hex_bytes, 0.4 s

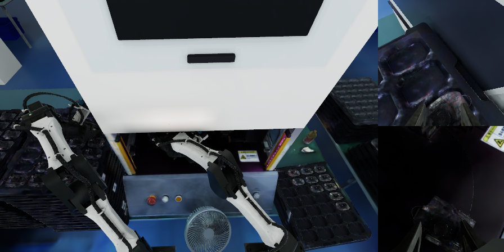R 37 767 482, 58 69 43, 59 0 -81, 45. L -375 597 487, 43 66 62, 83 -2 -56, 38. Camera 1045, -1 77 63, 100 1 0

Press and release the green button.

82581B63392990173184097E83C6A68E794B80B98D
